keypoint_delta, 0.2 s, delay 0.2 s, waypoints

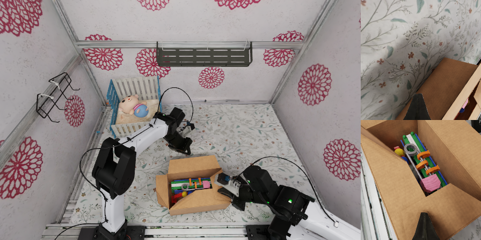R 152 676 193, -66 70 27, 37 -1 93, 0. L 30 694 373, 52 85 -12, 71 -50 -50, 0. Camera 803, -1 77 64, 100 1 0

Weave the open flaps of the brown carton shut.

R501502499503503499503504499 L500503480501499499501499499
